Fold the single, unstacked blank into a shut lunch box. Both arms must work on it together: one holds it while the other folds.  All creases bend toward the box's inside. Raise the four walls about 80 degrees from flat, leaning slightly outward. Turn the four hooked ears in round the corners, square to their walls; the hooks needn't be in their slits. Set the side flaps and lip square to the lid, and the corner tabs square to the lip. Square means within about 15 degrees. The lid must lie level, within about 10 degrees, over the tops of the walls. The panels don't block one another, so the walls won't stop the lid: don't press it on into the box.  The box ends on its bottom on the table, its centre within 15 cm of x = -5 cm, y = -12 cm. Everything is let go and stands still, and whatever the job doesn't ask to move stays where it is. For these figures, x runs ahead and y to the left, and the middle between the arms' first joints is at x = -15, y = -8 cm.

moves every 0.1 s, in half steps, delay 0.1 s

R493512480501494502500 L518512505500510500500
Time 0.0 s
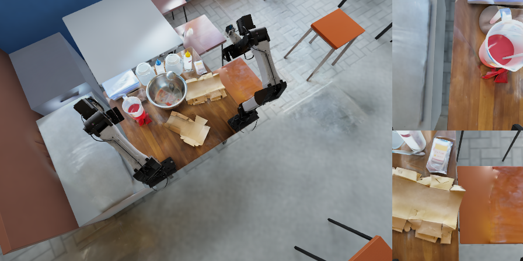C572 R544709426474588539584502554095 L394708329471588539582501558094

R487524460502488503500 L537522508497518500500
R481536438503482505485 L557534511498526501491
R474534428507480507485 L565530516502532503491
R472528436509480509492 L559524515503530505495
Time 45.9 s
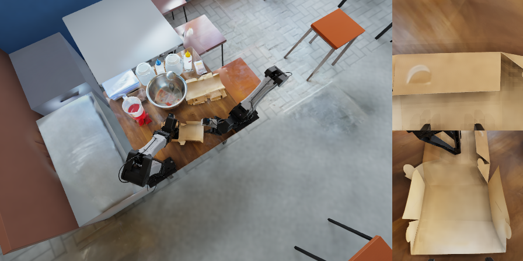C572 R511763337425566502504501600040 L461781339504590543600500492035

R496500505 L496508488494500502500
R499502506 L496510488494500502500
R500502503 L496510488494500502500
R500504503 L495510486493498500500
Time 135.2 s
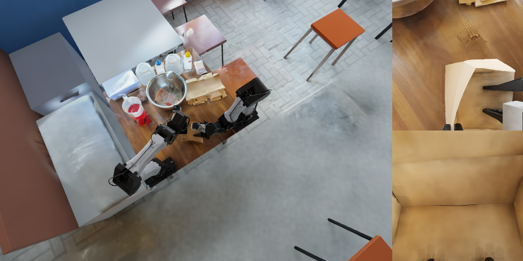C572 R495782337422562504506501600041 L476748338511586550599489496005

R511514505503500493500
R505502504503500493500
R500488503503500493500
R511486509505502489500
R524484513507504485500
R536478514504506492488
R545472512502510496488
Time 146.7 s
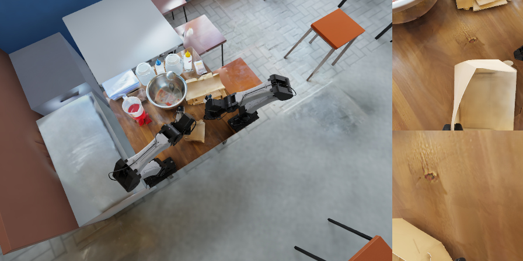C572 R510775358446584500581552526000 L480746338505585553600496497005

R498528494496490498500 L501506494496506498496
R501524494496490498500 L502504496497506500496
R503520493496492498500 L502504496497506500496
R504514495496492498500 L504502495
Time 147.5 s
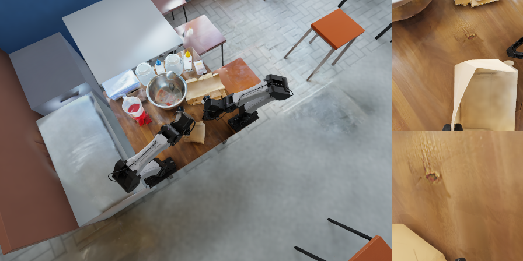C572 R508778358446584497580553528000 L479747337507585552600495494005

R507508495
R503504498
hold
hold
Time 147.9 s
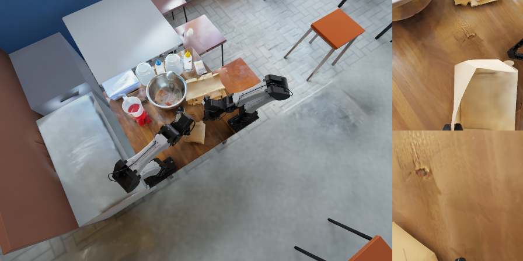C572 R509779357447585495580552529000 L479747337507585552600495494005

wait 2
R500500493
R501498487
R498496487
R498494490
R495490493
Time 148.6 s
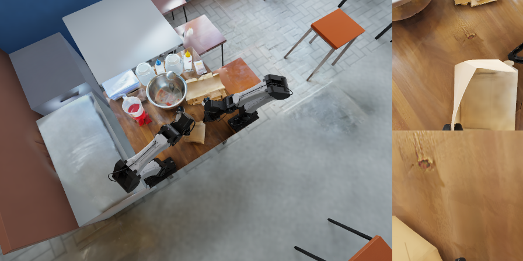C572 R509779355447585493580552530000 L479747337507585552600495494005

R493484493502506499500
R489478488502506499500
R484472484501506502500
R486478490501506502500
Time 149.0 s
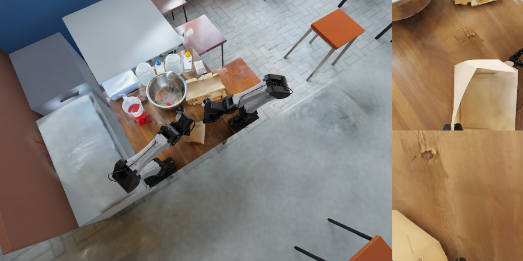C572 R509777353447585493580552530000 L479747337507585552600495494005

R490486497500506500500
R495490503502508499500
R495490503502506499500
R492490503503506500500
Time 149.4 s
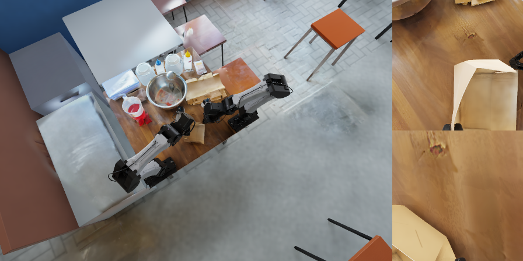C572 R508777352447585493580552530000 L479747337507585552600495494005

R492488503
R494492502
R498496504
hold
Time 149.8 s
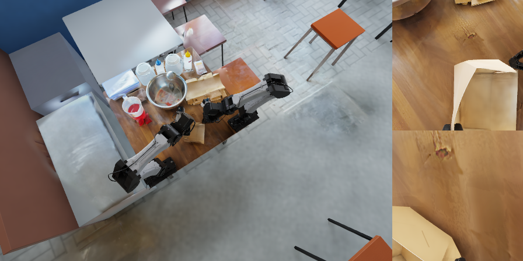C572 R507776352447585495580552529000 L479747337507585552600495494005

hold
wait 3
R505496507
R508494514
R530496511
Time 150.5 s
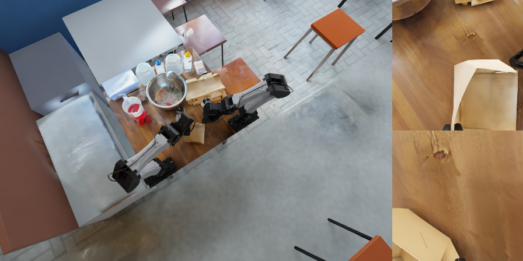C572 R508776353447585496581552528000 L479747337507585552600495494005

R551500506498500501500
R568514482500504500500
R579534467502510496500
R560548450503516493500
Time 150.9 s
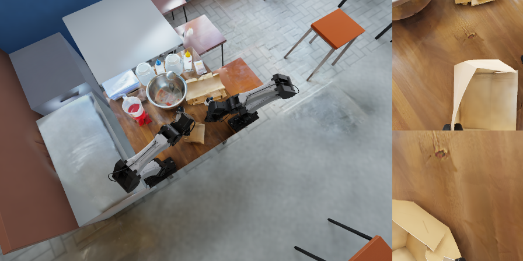C572 R514773349443582495578556529000 L479747337507585552600495494005

R536550460504528495500
R513538484504530499500
R493530497502530503500
R478518503501528509500
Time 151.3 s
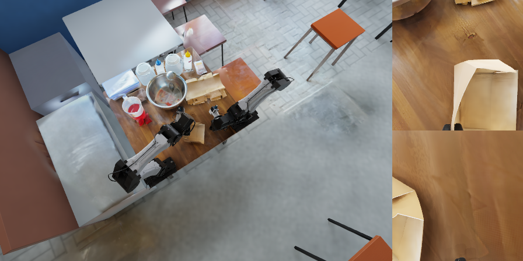C572 R519780342447585500582551527000 L479747337507585552600495494005

R472512502501520509500
R474508501500512507500
R468496503497508510500
R467492501496504508500
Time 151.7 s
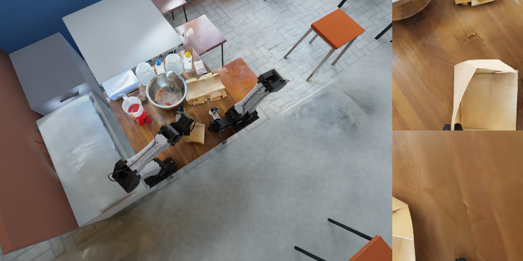C572 R516782342446584505583552520000 L479747337507585552600495494005

R472494505499502506500
R475498503
R478500500
R481502501
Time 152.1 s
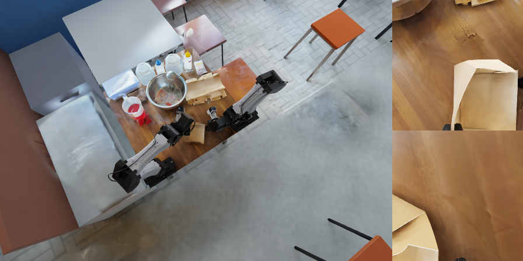C572 R512782343444583507582554518000 L479747337507585552600496494005

R483500500
R487500499
R493502497
R498502497
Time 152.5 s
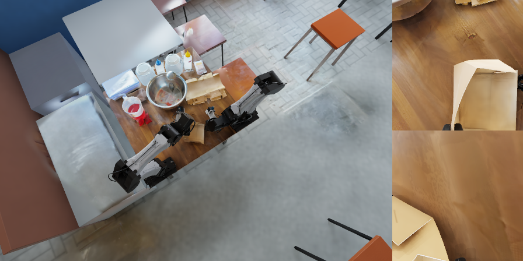C572 R510781344444582507582554518000 L479747337507585552600496494005

R498502497
R498502497
R498502497
hold
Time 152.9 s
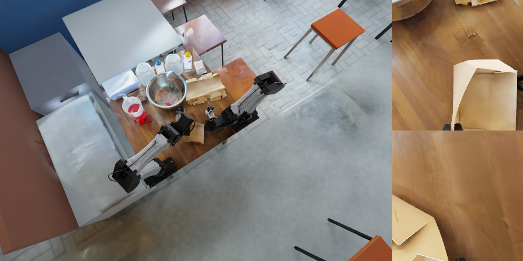C572 R510781343444583507582554519000 L479747337507585552600496494005

hold
hold
hold
hold
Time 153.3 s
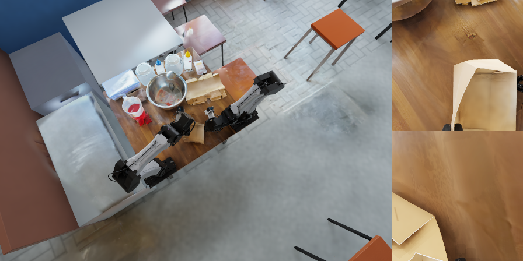C572 R510782343444583505582554519000 L479747337507585552600496494005

hold
R497496502
R494490502
R487484502
R482480503
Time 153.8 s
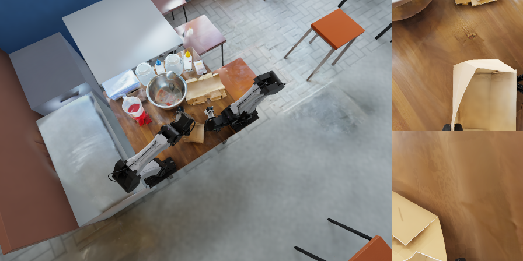C572 R509781343443582505581555519000 L479747337507585552600496494005

R481482504
R482488503
R491496504
R492500503
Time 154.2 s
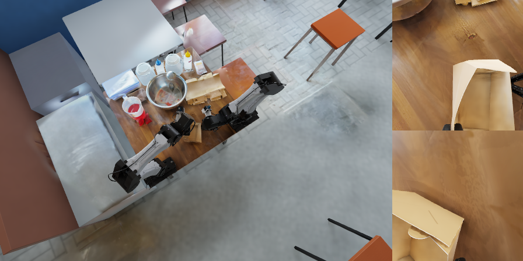C572 R504777343442582505581556518000 L479747337507585552600496494005

R492500503
R491498501
R491498501
R488498501
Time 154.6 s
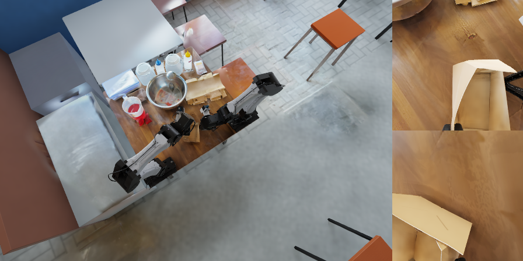C572 R502776344443582505581555519000 L479747337507585552600496494005

R490500500
R494500499
hold
hold
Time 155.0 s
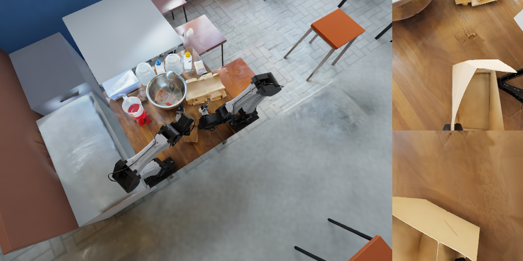C572 R500776344444582506582555519000 L479747337507585552600496494005

hold
L506500501
L507500500
L512500499
L514500500
L511500502
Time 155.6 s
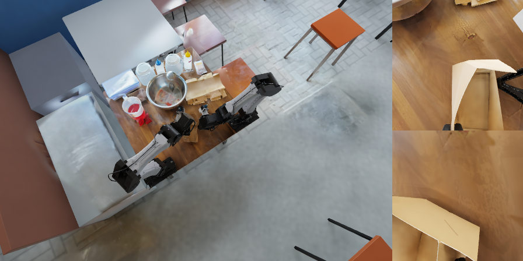C572 R500776344444583506582554519000 L480746337508585552600495494005

L507504503
R512500499 L502504503
R520500498 L501504502
R550500509503498493500 L501504502
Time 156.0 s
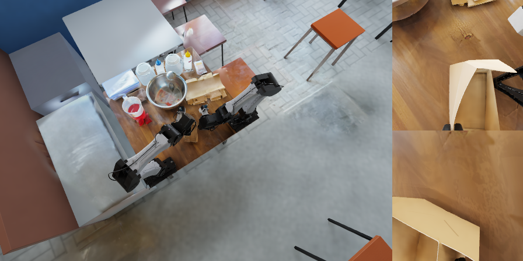C572 R501776344444583505582554519000 L481746337508585552600495494005

R575502521505496489500 L501504502
R573510524505498487500 L501504502
R565508530504492488500
R556502534503484490500
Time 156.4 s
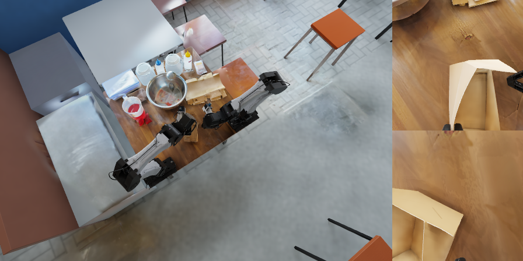C572 R508774345445584504582553522000 L481747337507585552600495495005

R552488537497478500500 L500496500
R546480538492472506500 L500492500
R539478531488466511500 L506490498498510501496
R533478523485462518500 L512490496497520502496
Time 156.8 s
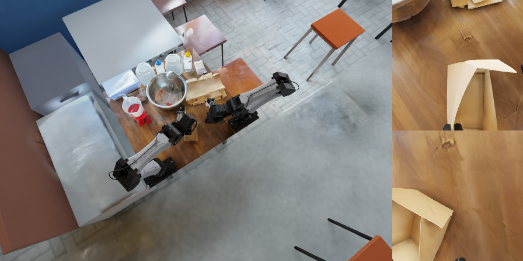C572 R512768351441580497578558524000 L481746338507585553600495495005

R526484506487462516500 L518494495497534502496
R520490493490464517500 L527498496497546502496
R512492486490466517500 L529502497497554502496
R510494490490470517500 L530500501499556498496
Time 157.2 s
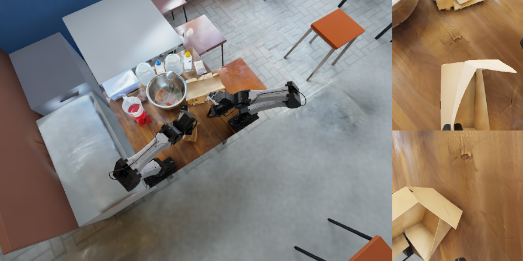C572 R514762356432572485567569528000 L484744338513585551598496482005

R503482500488472528500 L530498501499558498496
R497470507486468539500 L531500503500558497496
R494466512486468546500 L530500501500558497496
R489460508487464551500 L531500503500556497496
